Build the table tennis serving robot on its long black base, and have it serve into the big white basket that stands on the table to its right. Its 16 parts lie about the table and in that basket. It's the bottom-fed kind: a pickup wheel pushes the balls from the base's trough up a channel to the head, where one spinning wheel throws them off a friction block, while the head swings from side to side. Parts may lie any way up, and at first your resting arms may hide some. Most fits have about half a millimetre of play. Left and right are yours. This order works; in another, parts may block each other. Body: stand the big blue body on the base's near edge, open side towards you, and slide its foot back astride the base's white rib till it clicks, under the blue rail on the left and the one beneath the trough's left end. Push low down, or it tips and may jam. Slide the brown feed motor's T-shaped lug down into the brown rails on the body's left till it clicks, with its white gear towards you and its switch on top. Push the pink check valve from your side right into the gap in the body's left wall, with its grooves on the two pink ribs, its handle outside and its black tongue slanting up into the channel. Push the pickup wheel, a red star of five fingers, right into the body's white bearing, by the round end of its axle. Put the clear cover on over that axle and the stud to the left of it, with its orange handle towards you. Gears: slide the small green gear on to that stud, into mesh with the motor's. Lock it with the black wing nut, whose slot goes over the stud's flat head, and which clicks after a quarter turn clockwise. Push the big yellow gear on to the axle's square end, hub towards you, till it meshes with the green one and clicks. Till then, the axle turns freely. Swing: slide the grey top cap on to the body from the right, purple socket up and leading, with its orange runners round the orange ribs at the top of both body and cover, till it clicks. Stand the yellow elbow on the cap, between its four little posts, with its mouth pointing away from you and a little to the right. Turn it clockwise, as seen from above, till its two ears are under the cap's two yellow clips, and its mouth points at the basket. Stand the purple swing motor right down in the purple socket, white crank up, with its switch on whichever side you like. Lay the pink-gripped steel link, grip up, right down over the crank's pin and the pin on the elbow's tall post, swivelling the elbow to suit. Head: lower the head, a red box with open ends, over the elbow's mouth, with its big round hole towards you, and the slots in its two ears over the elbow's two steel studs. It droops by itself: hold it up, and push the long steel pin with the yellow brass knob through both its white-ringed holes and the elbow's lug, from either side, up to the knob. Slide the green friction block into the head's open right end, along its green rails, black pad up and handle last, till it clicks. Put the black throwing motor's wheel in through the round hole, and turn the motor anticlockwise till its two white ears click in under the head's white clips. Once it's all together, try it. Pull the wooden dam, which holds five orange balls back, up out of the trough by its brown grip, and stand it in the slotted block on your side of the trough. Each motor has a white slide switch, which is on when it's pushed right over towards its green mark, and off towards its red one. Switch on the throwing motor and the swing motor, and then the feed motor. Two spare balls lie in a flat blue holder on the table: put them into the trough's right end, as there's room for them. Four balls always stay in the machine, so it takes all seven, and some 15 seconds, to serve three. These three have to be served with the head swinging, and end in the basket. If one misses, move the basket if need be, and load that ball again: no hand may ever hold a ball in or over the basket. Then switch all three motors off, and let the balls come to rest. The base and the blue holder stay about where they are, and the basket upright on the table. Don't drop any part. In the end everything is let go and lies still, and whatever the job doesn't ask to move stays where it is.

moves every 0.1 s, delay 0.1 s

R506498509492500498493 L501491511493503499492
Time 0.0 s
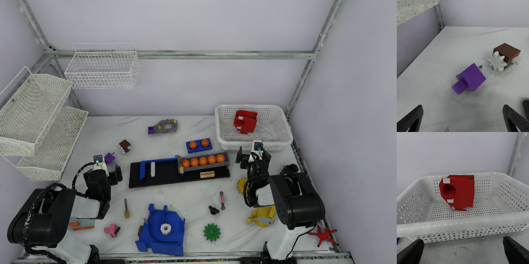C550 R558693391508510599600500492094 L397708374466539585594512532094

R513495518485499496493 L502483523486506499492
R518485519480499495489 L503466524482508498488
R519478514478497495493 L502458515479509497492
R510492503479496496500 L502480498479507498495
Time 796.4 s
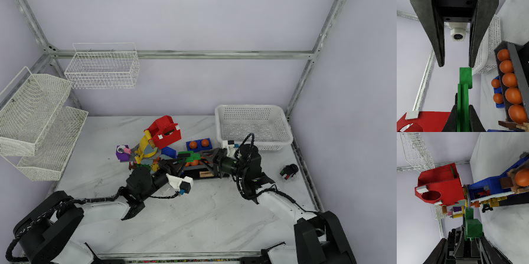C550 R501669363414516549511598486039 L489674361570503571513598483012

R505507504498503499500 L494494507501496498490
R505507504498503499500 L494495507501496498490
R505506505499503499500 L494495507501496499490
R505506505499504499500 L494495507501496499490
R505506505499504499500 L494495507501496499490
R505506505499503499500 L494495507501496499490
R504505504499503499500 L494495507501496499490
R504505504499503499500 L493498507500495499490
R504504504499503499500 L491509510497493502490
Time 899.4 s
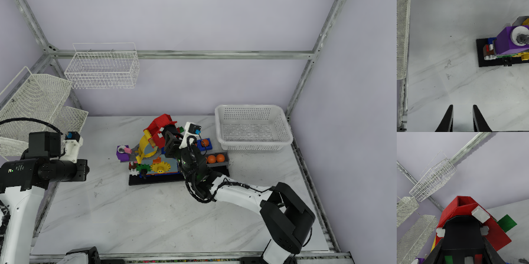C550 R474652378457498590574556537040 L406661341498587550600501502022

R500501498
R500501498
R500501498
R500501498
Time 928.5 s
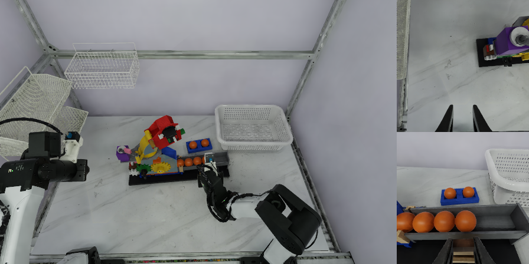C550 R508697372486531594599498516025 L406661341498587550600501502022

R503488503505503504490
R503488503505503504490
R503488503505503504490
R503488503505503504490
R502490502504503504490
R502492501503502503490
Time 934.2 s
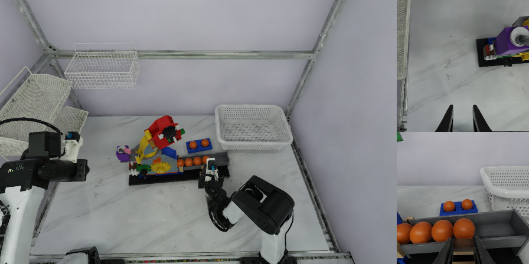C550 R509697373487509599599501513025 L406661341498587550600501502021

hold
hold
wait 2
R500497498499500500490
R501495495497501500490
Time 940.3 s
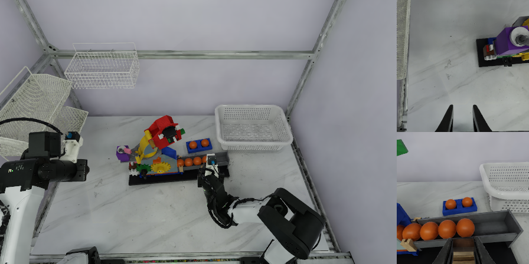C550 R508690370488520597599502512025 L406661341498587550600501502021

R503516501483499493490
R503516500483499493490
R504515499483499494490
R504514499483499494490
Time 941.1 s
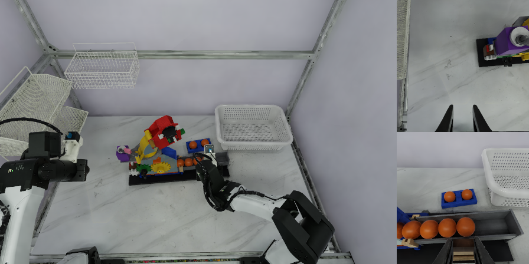C550 R508690373490542590599500511025 L406661341498587550600501502021

R504511496494499497490
R503509497496499498490
R503507498496499498490
R503506498497499498490
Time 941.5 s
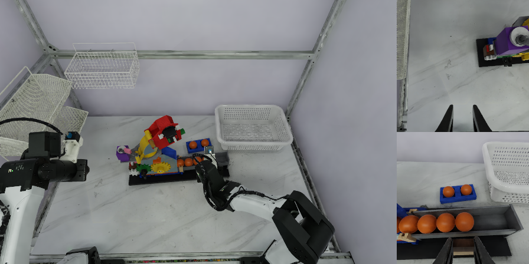C550 R508691372490544589599499512025 L406661341498587550600501502021

R503506498497499498490
R503506499497499498490
R503506499497499498490
R503506499497499498490
R503505498497499498490
R503505498497499498490
R502505498498500498490
R502504499
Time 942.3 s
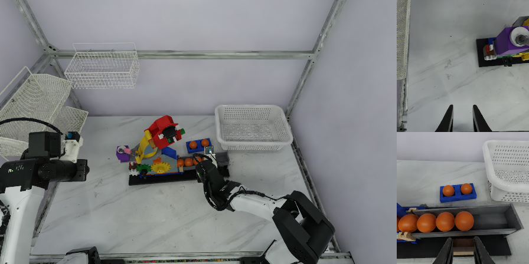C550 R508692372490544589599499512025 L406661341498587550600501502021

R502504499
R503504499
R502504499
R502504499
R502504499
R502504499
R503504499
R502504499
R502503499
R501503499
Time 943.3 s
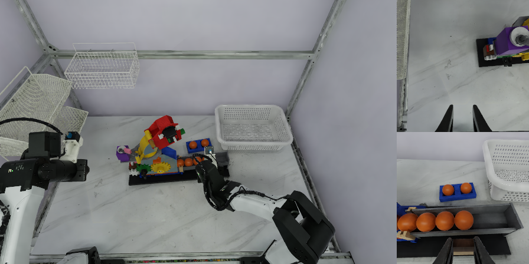C550 R508692372490545589599498512025 L406661341498587550600501502021

R502502500
R502502500
R501502500
R501502500
R501502500
R501502500
R501502500
R501502500
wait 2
R501503500
R501504500499499500490
R501504500
R500504500
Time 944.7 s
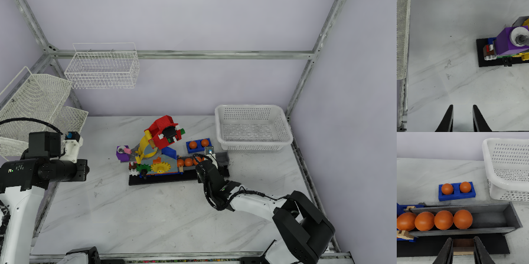C550 R509693372491546588599498512025 L406661341498587550600501502021

R499504499
R499504499
R499504499
R499504499
R499504498
R499504498
R499504498
R499503499
R499504499
R500503499
R500503499
R500503499
R500503499
R500503499
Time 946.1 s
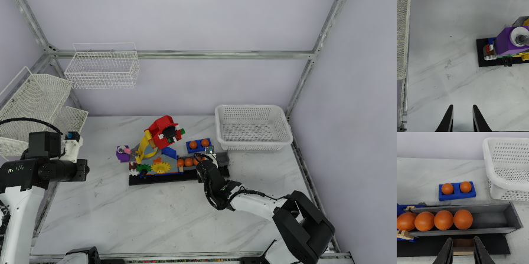C550 R509693372490546588599498513025 L406661341498587550600501502021

R500503499
R500503499
R500503499
R500502499
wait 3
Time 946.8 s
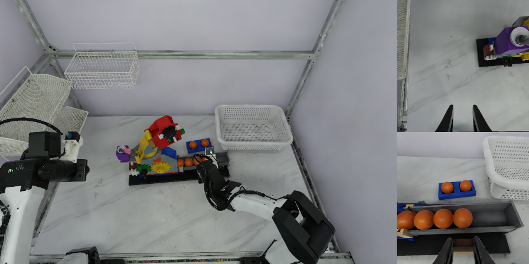C550 R509693372490546588599498513025 L406661341498587550600501502021

R500502501
R500503501
R500504501499501499490
R499505501
R500505501
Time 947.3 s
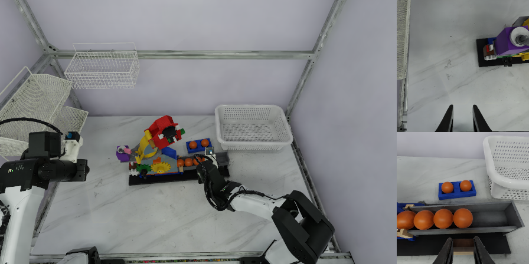C550 R509694372490547588599498513025 L406661341498587550600501502021

R500504502
R500503502
R500503502499501500490
R500502502
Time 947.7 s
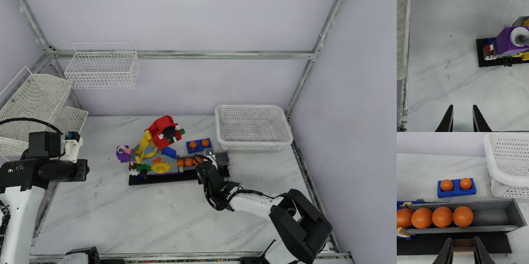C550 R509696372490548587599497513025 L406661341498587550600501502021

hold
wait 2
R500502501
R500504501
R500506500
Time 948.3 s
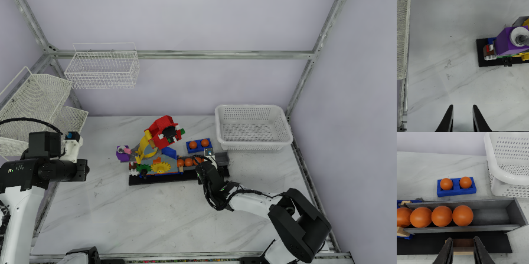C550 R509697372490548587599496513025 L406661341498587550600501502021

R500506500501500501490
R500507499
R500508499
R500505500
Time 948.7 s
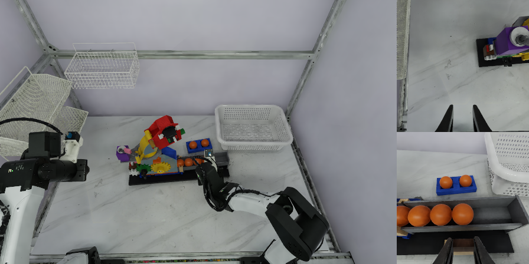C550 R509698372490548587599497513025 L406661341498587550600501502021

R500503500
hold
hold
R501502499
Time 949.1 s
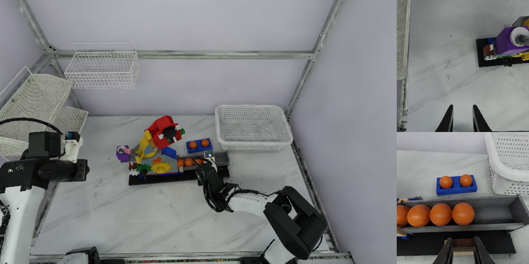C550 R509699372490547587599497513025 L406661341498587550600501502021

R501502499
R501502499
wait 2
R500501499501500500518
R500501499501500500518
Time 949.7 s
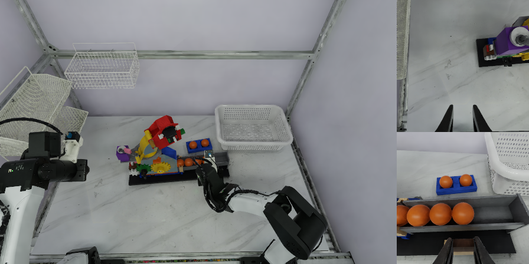C550 R509699372490547588599497513026 L406661341498587550600501502021

R500501500501500500515
hold
hold
hold
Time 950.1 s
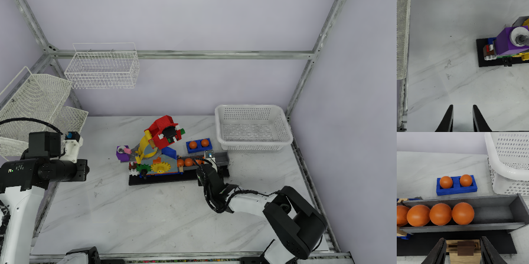C550 R509699372490547588599498513041 L406661341498587550600501502021

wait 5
R503497495500501500500
R505494489499502500500
R505490484
R504485482
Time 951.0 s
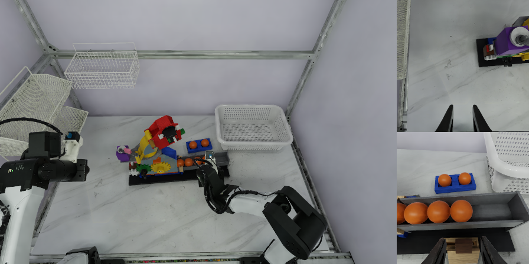C550 R510700371491547588599497513041 L406661341498587550600501502021

R503486484
R504490486
R504495487
R503495487499501500500
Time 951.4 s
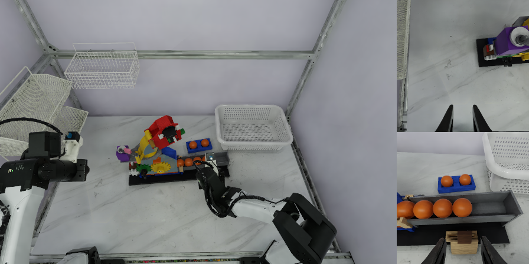C550 R509696366490547588599497513041 L406661341498587550600501502021

R503493488
R502492488
R502492489
R503493491
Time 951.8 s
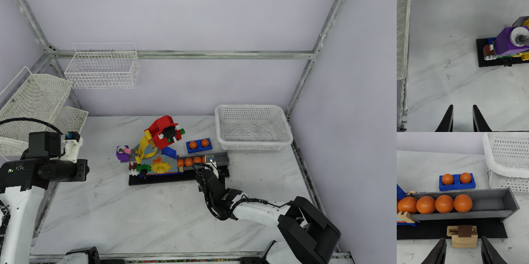C550 R509695364490547588599497513041 L406661341498587550600501502021

R504495494
R504497495
R503497496
R503497496
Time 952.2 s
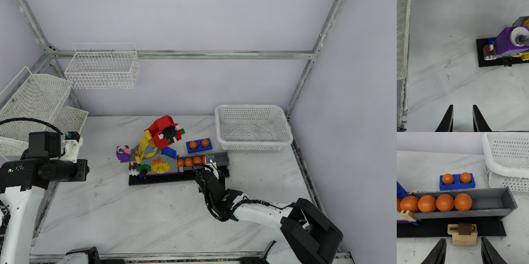C550 R509695363490547588599496513041 L406661341498587550600501502021

R502496496
R502496496
R502496496
R502496496
R502496497
R502496497
R501498498
R501499499
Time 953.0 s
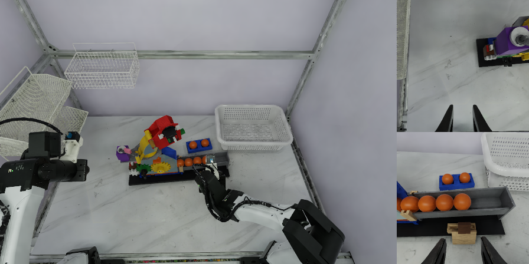C550 R510694363491547588599497512041 L406661341498587550600501502021

hold
hold
hold
hold
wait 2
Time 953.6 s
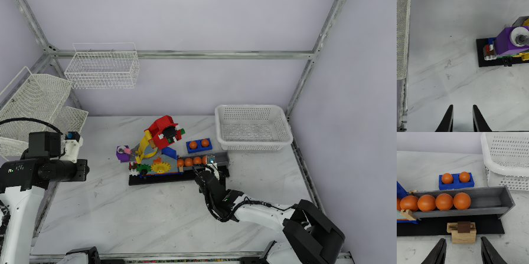C550 R510694362491547588599497512041 L406661341498587550600501502021

R501507503496499501500
R501515507492499501500
R500521509489499501500
R497524510488499502500
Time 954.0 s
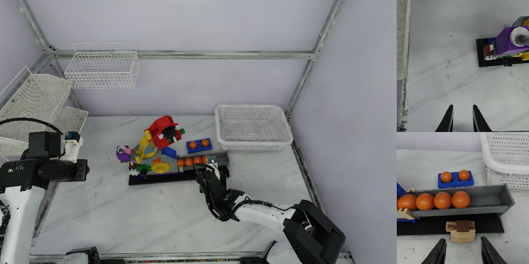C550 R512697363492551586599497511041 L406661341498587550600501502021

R494521509488498502500
R493513506492498503500
R493510506493498503500
R493510505493498502500
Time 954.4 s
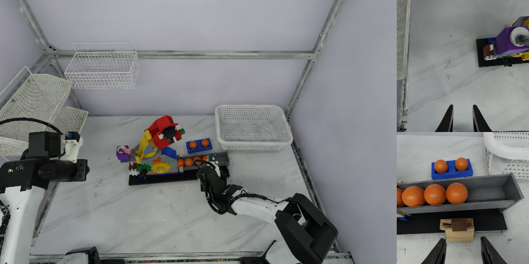C550 R512702365491558581599499511041 L406661341498587550600501502021

R494511507493498502500
R494512507493498502500
R495512506493498502500
R494511506494498502500
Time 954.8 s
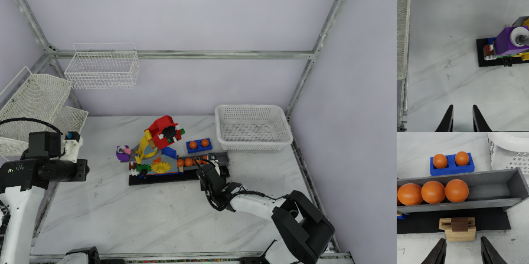C550 R512705366491562578599500511041 L406661341498587550600501502021

R494507505495499502500
R494505504497499502500
R494503504498499502500
R495503504
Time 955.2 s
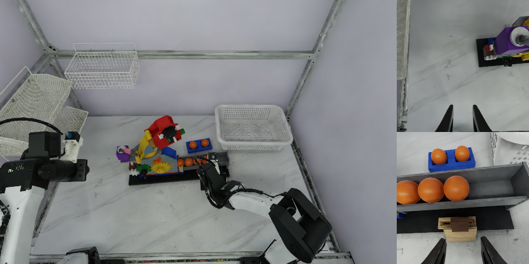C550 R512706366491564576599501511041 L406661341498587550600501502021

R495503504
R495503504
R495503504
R495503504
R496502504
R497499503
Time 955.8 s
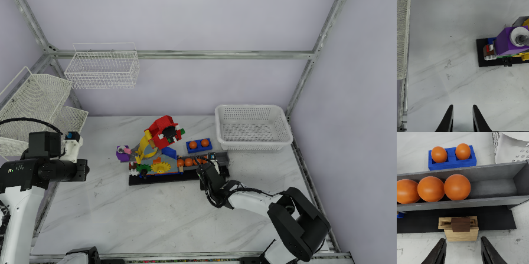C550 R511707367490565575599502512041 L406661341498587550600501502021

R498498502
R498498502
R498498502
R499498502
R499499501
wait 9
R499503506
R499507509
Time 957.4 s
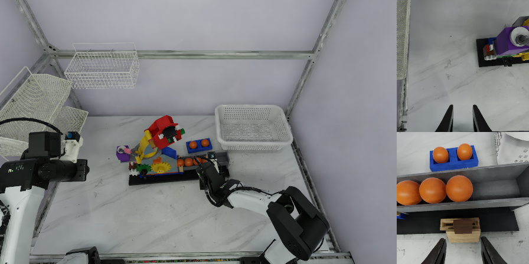C550 R510707367489565575599503512041 L406661341498587550600501502021

R499507509
R498505509
R497502508
R497501509
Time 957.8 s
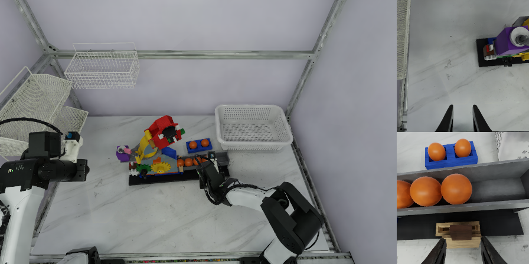C550 R511710369490566574599503511041 L406661341498587550600501502021

R497502508
R497503508
R497503508
R498501506
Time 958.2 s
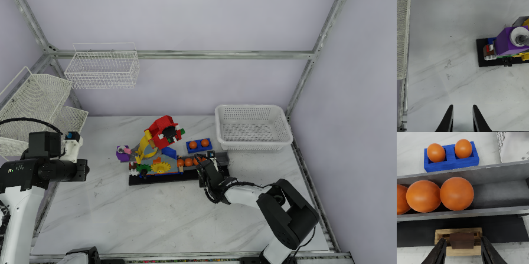C550 R510712371490566574599503510041 L406661341498587550600501502021

R498500504
R499499502
R499499502
hold
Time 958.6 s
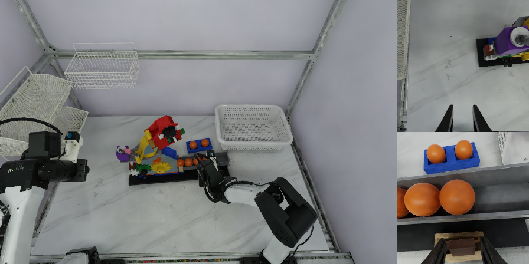C550 R510712372490566575599504511041 L406661341498587550600501502021

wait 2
R499499501501499498460
R499499501501499498460
R500500500501499499475
R501501499501500499476
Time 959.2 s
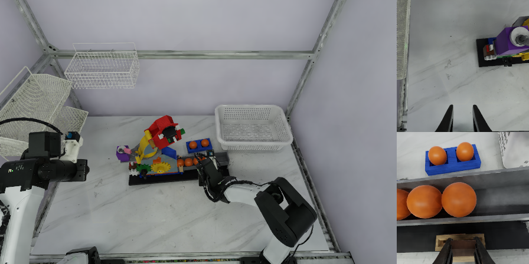C550 R510712373489565575599503512025 L406661341498587550600501502021

R501500499501500499476
R501501499
R502502499
R502502499
R502501499
R502501498
R502501498
R502501498
R502501499
R502501498
R502501499
R502501499
R502501499
R502501499
R500485498
R497468498501499500490
